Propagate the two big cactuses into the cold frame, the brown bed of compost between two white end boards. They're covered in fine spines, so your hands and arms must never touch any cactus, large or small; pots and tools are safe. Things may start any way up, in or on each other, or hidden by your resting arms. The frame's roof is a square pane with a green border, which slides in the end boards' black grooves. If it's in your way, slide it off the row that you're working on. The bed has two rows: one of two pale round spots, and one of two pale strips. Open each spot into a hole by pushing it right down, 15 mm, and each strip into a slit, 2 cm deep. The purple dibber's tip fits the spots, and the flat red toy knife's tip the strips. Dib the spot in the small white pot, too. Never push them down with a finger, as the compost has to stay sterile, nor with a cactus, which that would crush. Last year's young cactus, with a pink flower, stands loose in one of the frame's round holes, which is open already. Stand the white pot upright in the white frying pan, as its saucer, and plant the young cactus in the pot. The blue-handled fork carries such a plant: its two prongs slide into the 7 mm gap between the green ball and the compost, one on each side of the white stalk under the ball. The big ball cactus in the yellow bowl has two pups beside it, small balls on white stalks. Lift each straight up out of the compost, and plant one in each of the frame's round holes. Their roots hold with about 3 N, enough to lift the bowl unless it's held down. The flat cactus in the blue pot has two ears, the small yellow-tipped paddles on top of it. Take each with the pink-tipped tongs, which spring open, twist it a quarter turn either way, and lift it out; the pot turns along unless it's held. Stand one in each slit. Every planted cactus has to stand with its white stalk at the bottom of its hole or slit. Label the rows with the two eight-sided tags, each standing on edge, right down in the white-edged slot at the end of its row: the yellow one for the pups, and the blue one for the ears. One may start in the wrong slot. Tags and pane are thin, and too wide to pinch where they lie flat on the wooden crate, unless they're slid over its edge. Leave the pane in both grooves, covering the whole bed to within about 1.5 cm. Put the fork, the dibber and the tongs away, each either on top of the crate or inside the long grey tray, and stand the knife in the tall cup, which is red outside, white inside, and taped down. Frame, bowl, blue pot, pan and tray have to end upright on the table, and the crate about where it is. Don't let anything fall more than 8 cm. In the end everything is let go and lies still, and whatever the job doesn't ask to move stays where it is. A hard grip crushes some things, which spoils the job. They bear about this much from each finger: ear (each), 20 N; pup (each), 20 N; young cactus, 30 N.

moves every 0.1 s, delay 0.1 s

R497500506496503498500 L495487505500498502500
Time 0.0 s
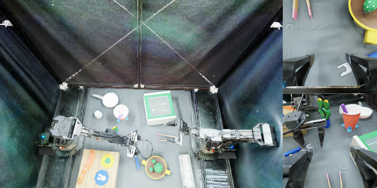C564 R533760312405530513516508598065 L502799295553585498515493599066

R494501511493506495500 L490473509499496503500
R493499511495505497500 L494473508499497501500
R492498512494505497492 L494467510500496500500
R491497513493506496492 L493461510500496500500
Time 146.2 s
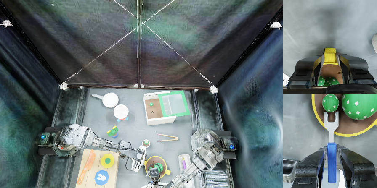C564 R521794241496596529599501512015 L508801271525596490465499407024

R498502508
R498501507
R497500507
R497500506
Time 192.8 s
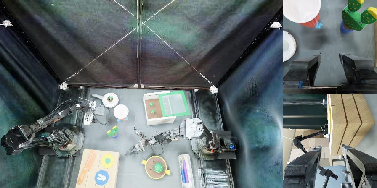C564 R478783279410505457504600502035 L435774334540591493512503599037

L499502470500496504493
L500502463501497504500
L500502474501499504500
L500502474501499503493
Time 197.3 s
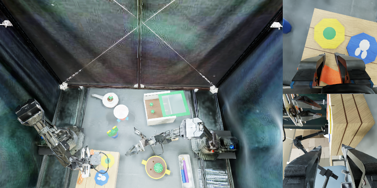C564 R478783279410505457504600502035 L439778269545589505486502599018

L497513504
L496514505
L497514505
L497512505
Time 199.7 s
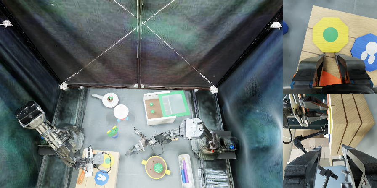C564 R478783279410505457504600502035 L442784271545589506486501599018

L516499500
L514500500
L514500499
L515500500
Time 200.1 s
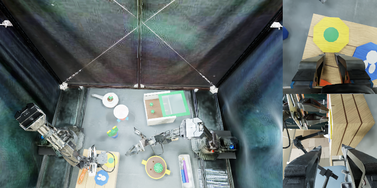C564 R478783279410505457504600502035 L446784271545589506486501599018

L512499499
L510500499
L511499499
L510499500
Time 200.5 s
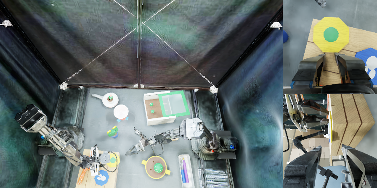C564 R478783279410505457504600502035 L449784272545589506486500599018

L511499500
L511499500
L509499499
L506499499
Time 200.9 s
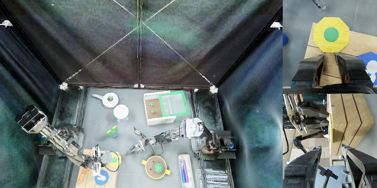C564 R478783279410505457504600502035 L451784272545589506486500599018

L505499498
L505498498
L504499498
L505498498
L504499499
L504499499
L504499498
R498500499 L504499498
R495500498 L504499499
R492499496 L505498498
R491501495 L504499498
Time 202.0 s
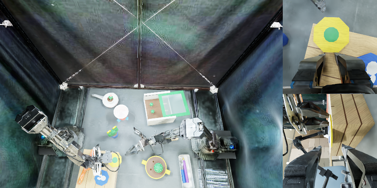C564 R477783279410505457505600502035 L451784272545589506486500599018

R490500493 L504499498
R490500491 L505498498
R490499489 L504499498
R490500489 L505498498
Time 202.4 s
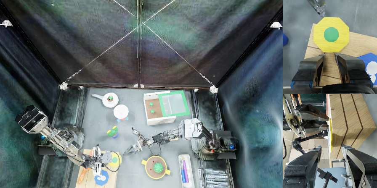C564 R474784279409505458505600502035 L452784272545589506486500599018

R489499490 L504499499
R490498491 L504499499
R492499490 L504499498
R492498490 L504499498
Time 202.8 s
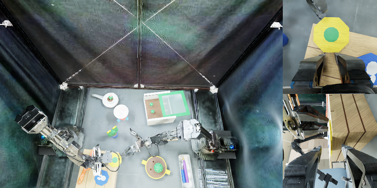C564 R471784277409505458505600502035 L452784272545589506486500599018

R492498490 L504499498
R492498490 L504499498
R494498492 L504499499
R497498492 L505498499
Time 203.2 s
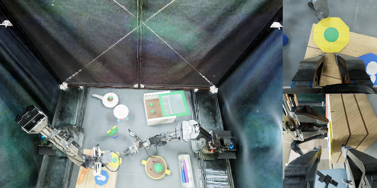C564 R469784276409505458505600502035 L452784272545589506486500599018

R498499494 L504499498
R498498494 L504499499
R498497495 L504499499
R500498495 L504499499
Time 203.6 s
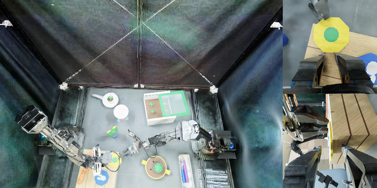C564 R468784276410505458505600502035 L452784272544589506486500599018

R499498497 L504499498
L504499498
L504499499
L504499498
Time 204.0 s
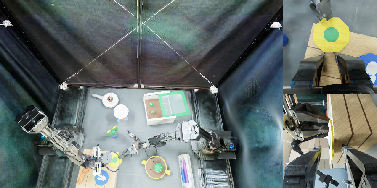C564 R468784275410505457505600502035 L452784272544589506486500599018

L504499499
R500500499500501500464 L504499498
R500500500500501500464 L504499498
R501500499501500500478 L504499499
L504499499
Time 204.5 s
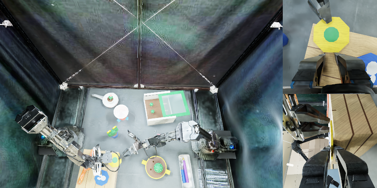C564 R468783275409505458505600501003 L452784272544589506486500599018

L504499499
L504498498
L503499498
L504499499
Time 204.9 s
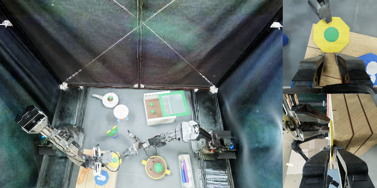C564 R468783275409505458504600502003 L452784272544589506486500599018

L504499498
L504498498
L504498498
L504499499
L504499499
L504499499
R503487501 L504499499
R506475503 L504498498
R508466511497504496498 L504499498
R509462518494509493498 L504499498
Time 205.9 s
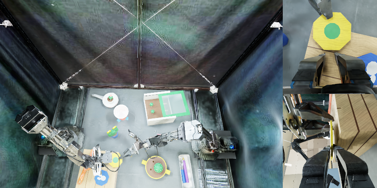C564 R470780275410507458506600503003 L452784272544589506486500599018

R510470525492513490498 L504499498
R510478527491515489498 L504499499
R510485529490516487498 L504499499
R511487528490516487498 L504499498
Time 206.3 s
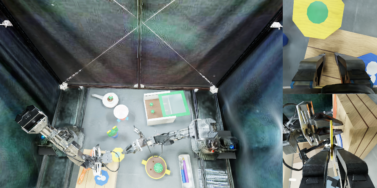C564 R474771282406516470519598492003 L452784272544589506486500599018

R512489527490516487498 L504499498
R513489527490516487498 L504499498
R514490526489516487498 L500497498
R515490527489516487498 L496496497
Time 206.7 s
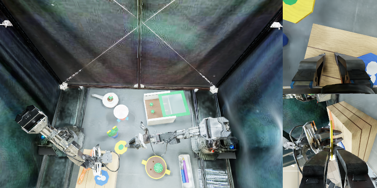C564 R479767291405529486532592477003 L452784272544589506486500599018

R515491528489516488498 L495486497
R515492530489516488498 L495475497
R514494532489517487498 L495469489499495500500
R514493535488517488498 L496467479498490500500
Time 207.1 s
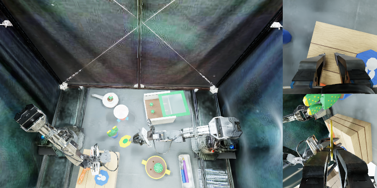C564 R485764299410543498540582459003 L449781273543590508484499599018

R513492535488517488498 L493476467498485500500
R513491536488516489498 L491486461499482500500
R513491537488516489498 L489492458499481499500
R513492537488516489498 L489493459499481499500
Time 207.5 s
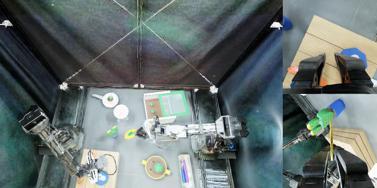C564 R491763310419558507544568441003 L445775263539591516463499593018

R513492538488517490498 L488494459500481499500
R513492539487516490498 L487493459500481498500
R514491539487516490498 L485496459500481498500
R515491541486516490498 L484498459499481498500
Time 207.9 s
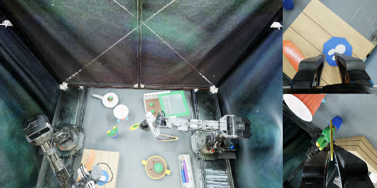C564 R498762321430571511540552424003 L441775250534590527441499580018

R516491540486515490498 L488505466499484499500
R517490540485516490498 L491509473499487499500
R519493537485515490498 L496505483499492499500
R521497536485514490498 L498499490499497499500
